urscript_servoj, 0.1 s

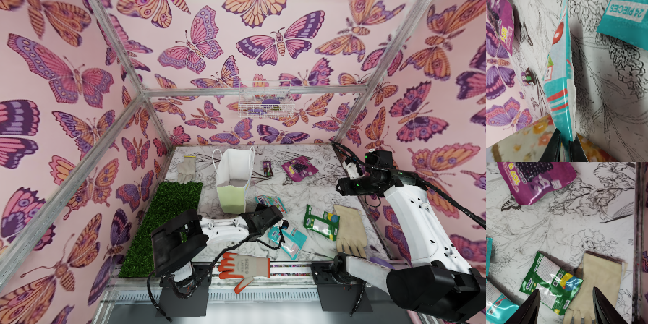R joints -12 72 71 -65 -5 -11, 276 -352 212, 41 -1 -91, 0 -100 1, 50. L joints -65 99 51 -3 -32 61, 250 -26 75, 70 -26 -67, -60 29 -74, 9. Camera -52 71 797, 63 0 -77, -1 -100 -1
servoj([-0.2054, 1.2517, 1.2315, -1.1351, -0.0800, -0.2006]) # right
rq_move(117) # right
servoj([-1.1399, 1.7301, 0.8890, -0.0555, -0.5532, 1.0623]) # left
rq_move(232) # left

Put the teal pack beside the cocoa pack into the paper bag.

rq_move(119) # right
servoj([-1.1477, 1.7142, 0.9180, -0.0546, -0.5705, 1.0410]) # left
rq_move(246) # left
